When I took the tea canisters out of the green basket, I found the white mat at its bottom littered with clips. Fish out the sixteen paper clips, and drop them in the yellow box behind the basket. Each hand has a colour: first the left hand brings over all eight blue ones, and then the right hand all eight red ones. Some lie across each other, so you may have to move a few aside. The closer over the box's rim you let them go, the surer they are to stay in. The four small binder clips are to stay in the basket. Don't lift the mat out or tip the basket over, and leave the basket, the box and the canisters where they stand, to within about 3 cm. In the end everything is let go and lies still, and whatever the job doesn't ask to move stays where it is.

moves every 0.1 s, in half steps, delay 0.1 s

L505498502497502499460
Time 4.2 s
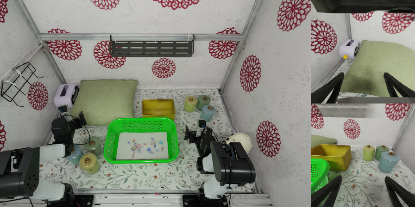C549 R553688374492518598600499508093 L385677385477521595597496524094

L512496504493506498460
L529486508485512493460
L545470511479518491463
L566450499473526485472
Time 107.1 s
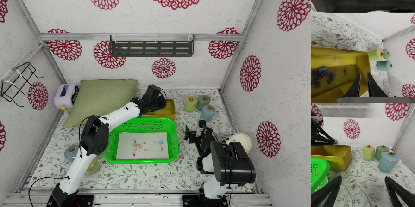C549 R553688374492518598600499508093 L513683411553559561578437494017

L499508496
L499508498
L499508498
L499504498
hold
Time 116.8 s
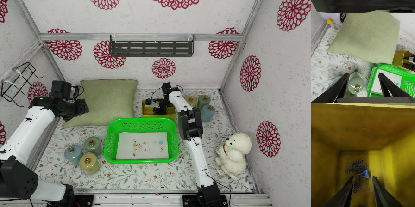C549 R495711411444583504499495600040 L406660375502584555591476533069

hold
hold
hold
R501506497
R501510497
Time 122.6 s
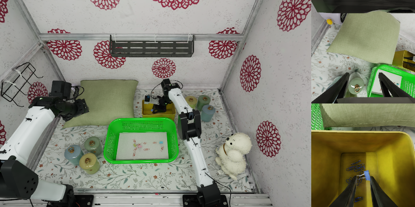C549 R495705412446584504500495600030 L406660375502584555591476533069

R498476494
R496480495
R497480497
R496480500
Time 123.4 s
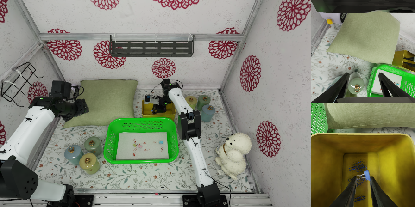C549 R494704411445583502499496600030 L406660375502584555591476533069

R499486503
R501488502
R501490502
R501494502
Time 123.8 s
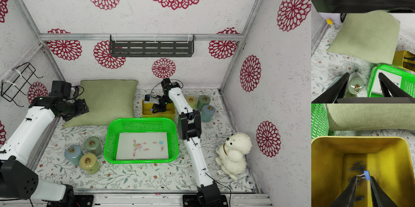C549 R494702411444583503499495600030 L406660375502584555591476533069

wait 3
R501486502503500501500
R499472503507500502500
R498430501515500507500
R499390498526502512500
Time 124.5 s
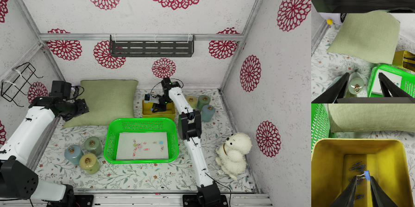C549 R494699411444583504499494600029 L406660375502584555591476533069

R490374478520512508500
R478376463511524502500
R472412438489546489500
R469456411470562477500
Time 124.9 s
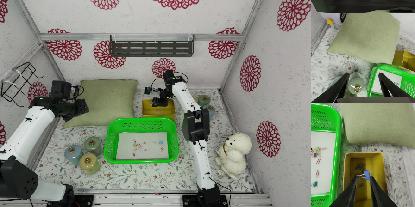C549 R493676404442580515506486599029 L406660375502584555591476533069

R471496393459578470500
R478514391460590466500
R483528393468602467500
R484532399479610467500
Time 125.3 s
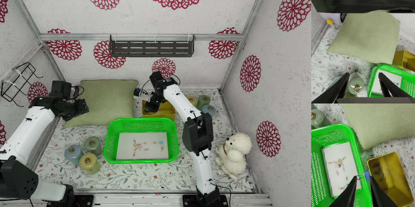C549 R484673379461591515541503591029 L406660375502584555591476533069

R488536404493616475500
R490534412506620483500
R496544420515610490500
R495546429523600498500
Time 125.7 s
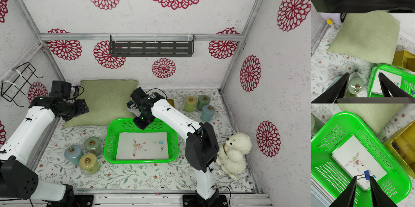C549 R480677359480595522573500568029 L406660375502584555591476533069

R494548451527582503500
R496544465526568505500
R498530490524552506500
R500520504524540506500
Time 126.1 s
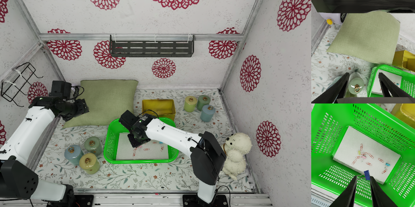C549 R479685345488594531590496544029 L406660375502584555591476533069

R503508518521528505500
R502504523518520502500
R503502525515514499500
R504504522512510498500
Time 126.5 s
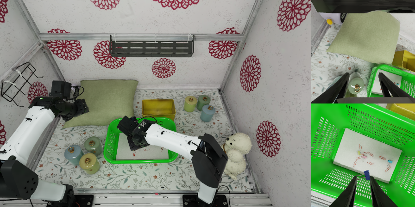C549 R479685345489593536593497536029 L406660375502584555591476533069

R503504520512508498500
R503504520512508498500
R504506516509506496500
R504508511507504495500
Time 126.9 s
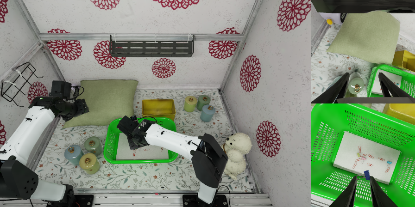C549 R479685347489591539594497533029 L406660375502584555591476533069

R504508505
R503508501
R502508499
R499508498
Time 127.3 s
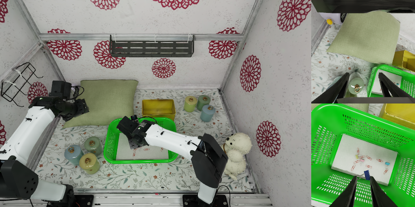C549 R479684348491590542595495532029 L406660375502584555591476533069

R499508498
R499508498
R499508498
R499506498
hold
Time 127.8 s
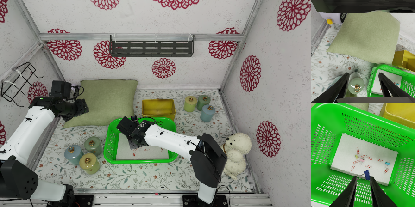C549 R479685348491591541594494532029 L406660375502584555591476533069

hold
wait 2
R489506504498500501490
R478510508
R446528522
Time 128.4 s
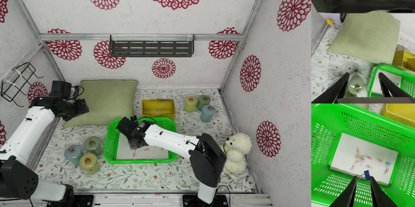C549 R479687348493591540594493532029 L406660375502584555591476533069

R415534534
R398542540503500507490
R395550539504502509490
R415562534505502509490
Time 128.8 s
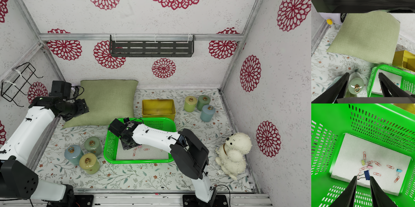C549 R466698352494592539594492533029 L406660375502584555591476533069

R428570531505502509490
R455566523505502509490
R467556521505502509490
R477530517508502510490
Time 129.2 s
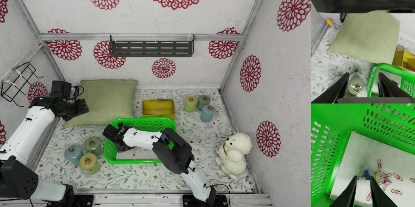C549 R459712355493592539594493533029 L406660375502584555591476533069

R485518512505502507490
R493508509504502505514
R496506506503502503512
R500506504503502501509
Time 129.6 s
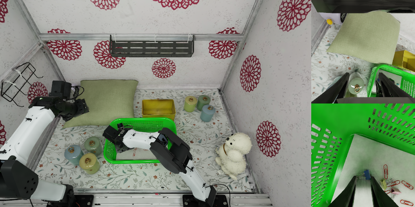C549 R457713355491591540594495533040 L406660375502584555591476533069

R501506504
R501506502
R503506501
R503506501
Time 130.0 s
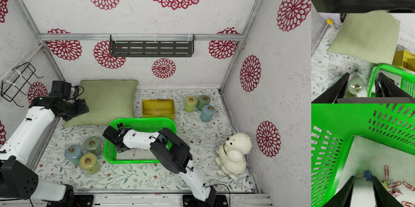C549 R457713356490591541594495533040 L406660375502584555591476533069

R503506501
R503506501
R504506500
R504504500
R504506500
R504504499
R504504499
R504504499
R504504499
R504504499
R504504499
R504504499
R504504499
R504504499
R504504499
R502498499
R500492500500500500500
R498484501
R498476501
R511462489486512503479
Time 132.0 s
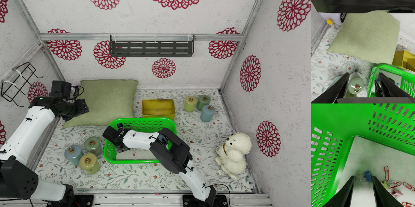C549 R457713356490590542595495532040 L406660375502584555591476533069

R524446478474524505479
R539448456456542508488
R547452442445556512491
R548460435439568514491
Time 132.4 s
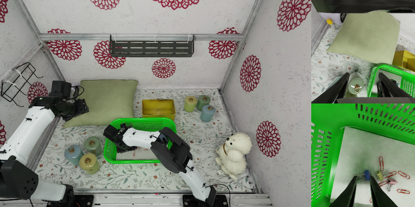C549 R463712351498596528598497518029 L406660375502584555591476533069

R547466425437572513491
R533476434450554508490
R519486444462536506490
R511488455474518503490
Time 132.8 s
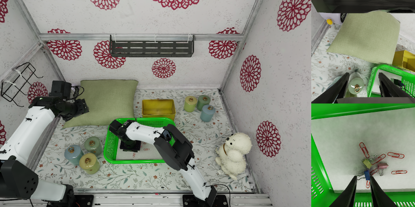C549 R467711347498599510599503489029 L406660375502584555591476533069

R509488460479510501490
R509488462479506501490
R509488462481504501490
R509488462481502501490
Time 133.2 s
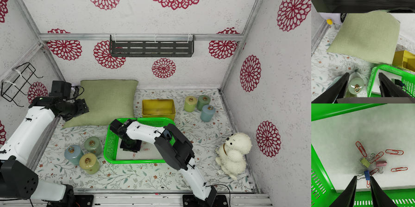C549 R467711347498600509599503485029 L406660375502584555591476533069

R509488460481502501490
R509488462481500501490
R509488462481500501490
R509488462481500501490
R509488462481500501490
R509488462481500501490
R510488464481500501490
R510488464481500501490
R509488462481500501490
R509488462481500501490
R509488462481500501490
R510488464481500501490
R509488462481500501490
R513486455477500502490
R515486448475500503490
R518486440471500502490
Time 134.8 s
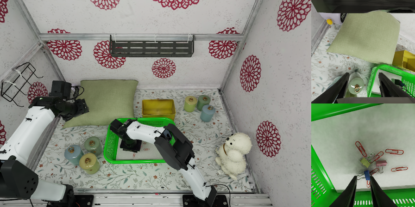C549 R468711346497600508599504485029 L406660375502584555591476533069

R521486437469500503490
R519492442473500502490
R518496446474500499490
R519508452474500495490
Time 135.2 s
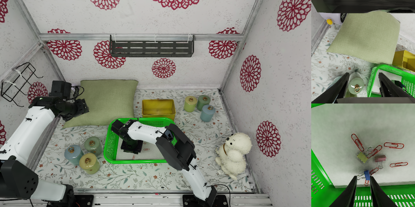C549 R469711344496600504599504485029 L406660375502584555591476533069

R520520452476500492490
R522528449473500491490
R525536448472500487490
R525538448472500487490
R525538448472500487490
R525538448472500487490
R527540447472500487490
R527540447472500487490
R527540447472500487490
R527540447472500487490
R527540447472500487490
R527540447472500487490
R527540447472500487490
R527540447472500487490
R527540447472500487490
R519510454476500494490
R511478460482500503490
R504476454481500501490
R497474448481500501490
R489448448483500500490
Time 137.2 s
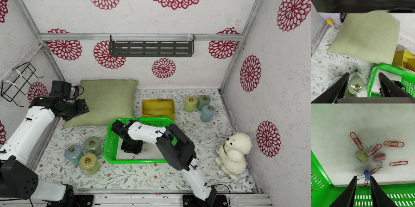C549 R469711343496600503599504484029 L406660375502584555591476533069

R482424451484500502490
R481382473487500505490
R489352500494500507490
R501366504494500507490
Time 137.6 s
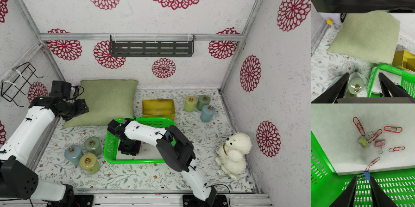C549 R465700339497600498599503485029 L406660375502584555591476533069

R516396496493500503490
R524436489491500499490
R518454485492498501490
R504462488495496504490
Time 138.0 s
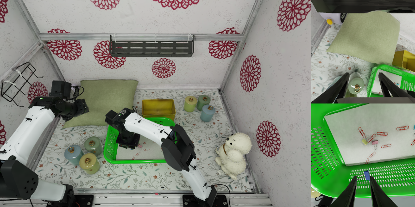C549 R468692340499600496599501483029 L406660375502584555591476533070

R497462493498496507490
R494462496499496509490
R492464496499498509490
R492468496499498509490
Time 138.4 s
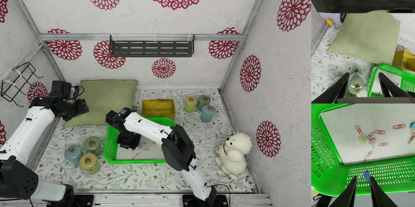C549 R467690339498600495599501484029 L406660375502584555591476533070

R497474497500498506490
R501482497
R500484500
R499484503
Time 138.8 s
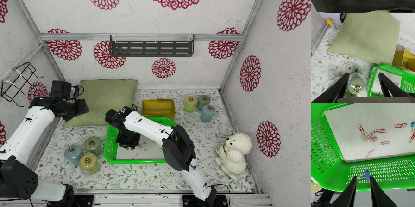C549 R467689339498600494599501485029 L406660375502584555591476533070

R499486503
R499488503
R498494501
hold
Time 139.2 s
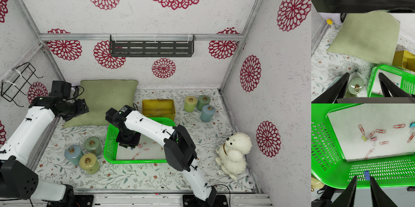C549 R467687339496600495599503485029 L406660375502584555591476533070

hold
hold
hold
hold
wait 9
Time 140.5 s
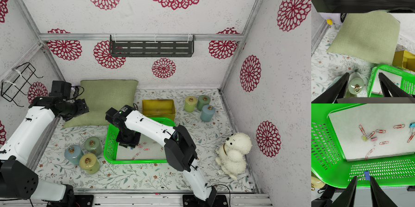C549 R467687339496600495599503485019 L406660375502584555591476533070

R501502502500500500481
R501502502500500500482
R500502500500500500494
hold
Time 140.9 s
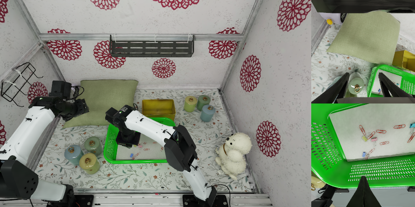C549 R467687339495600495599504485000 L406660375502584555591476533070

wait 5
R506506504500490500519
R508512510501480502519
R519524527505450502514
R525530544509424507500
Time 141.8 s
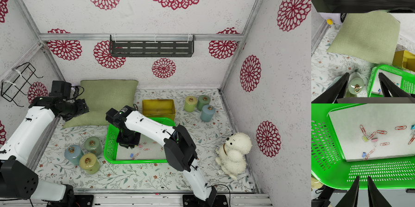C549 R468689339496600494600503493019 L406660375502584555591476533070

R531532555512404510500
R531526559516392513500
R525522557518384515500
R523520555521380516500
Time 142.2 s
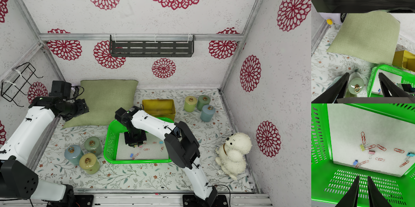C549 R475697347496600495593505536019 L406660375502584555591476533070

R526522552522380513500
R530524551522380513500
R530528553523380511500
R528534552523382511500
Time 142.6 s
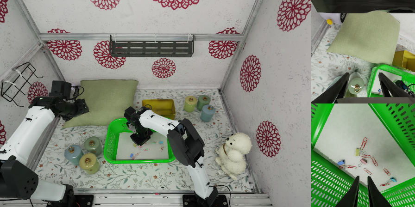C549 R482704353494600498560505580019 L406660375502584555591476533070

R512532543521410509500
R499526530516436509500
R487510522512462508500
R486504514507478508500
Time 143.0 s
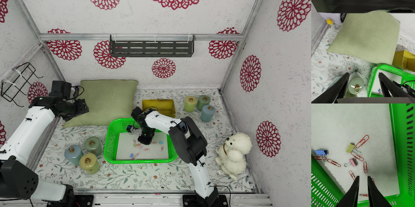C549 R485709358492600503529500596019 L406660375502584555591476533070

R490502508504488505500
R495502504501494504500
hold
hold
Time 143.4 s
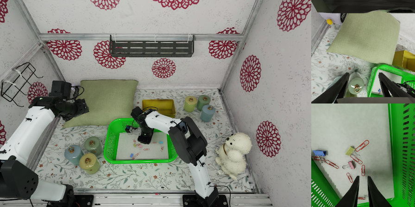C549 R484709359490599505525498597019 L406660375502584555591476533070

hold
hold
hold
hold
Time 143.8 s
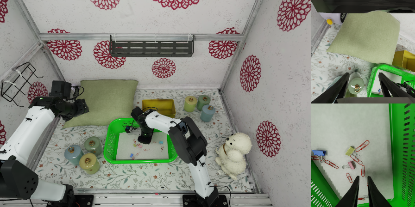C549 R484709359490599505524498597019 L406660375502584555591476533070

hold
hold
hold
hold
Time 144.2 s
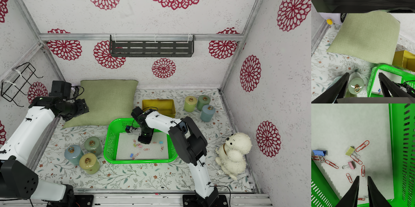C549 R484709359489599504524498597019 L406660375502584555591476533070

hold
R499512498497500497500
R501526497496498495500
R502536495493498494500
R506548493490500491500
R507550491490500491500
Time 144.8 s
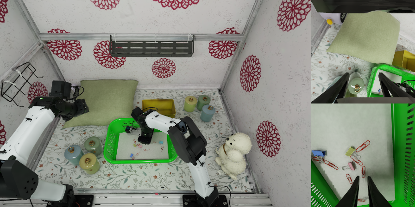C549 R484712359490600502524500597019 L406660375502584555591476533070

R507548491490500491500
R504534494493500492500
R504534494493500492500
R506536493493500492482
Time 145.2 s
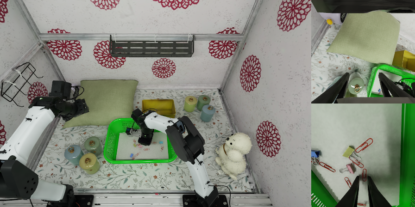C549 R485713359492600501524501597019 L406660375502584555591476533070

R506538493493500492482
R507536489491500493493
R506536487491498493495
R506536487491498493495
